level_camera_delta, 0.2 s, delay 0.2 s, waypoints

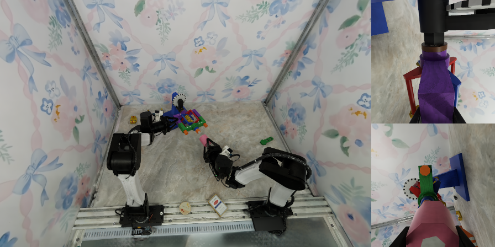R 122 718 433, -28 9 95, -19 97 -15, 46. L -52 697 569, 84 17 51, 15 -99 8, 28. Camera 859, 1 78 62, 100 -1 0

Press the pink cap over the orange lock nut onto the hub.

R494491504502499505455 L500500500500500499494
